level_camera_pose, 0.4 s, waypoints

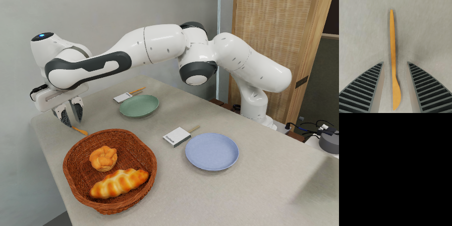R -471 476 708, -16 98 13, 62 0 79, 35. Camera 514, -6 56 83, 99 11 0
R382619427484598513562500579035

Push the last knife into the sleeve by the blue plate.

R380618427481597515558499581036
